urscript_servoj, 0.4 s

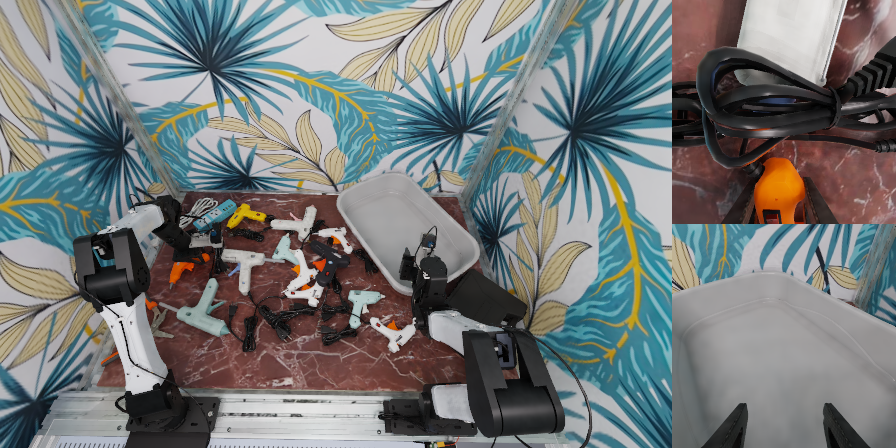R joints 4 81 23 40 9 4, 389 -306 132, 94 -10 -31, -11 -99 -1, 53. L joints 14 130 101 -62 15 93, 425 367 23, 4 -25 -97, -98 -19 1, 28. Camera -65 -66 832, 62 -1 -78, 1 -100 1
servoj([0.0623, 1.4138, 0.3964, 0.7066, 0.1580, 0.0620]) # right
rq_move(109) # right
servoj([0.2523, 2.2646, 1.7582, -1.0809, 0.2627, 1.6262]) # left
rq_move(177) # left

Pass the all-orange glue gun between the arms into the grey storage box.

servoj([0.0890, 1.2610, 0.3042, 0.7298, 0.0511, 0.0585]) # right
rq_move(108) # right
servoj([0.2539, 2.2054, 1.8073, -1.1848, 0.3002, 1.5782]) # left
rq_move(255) # left
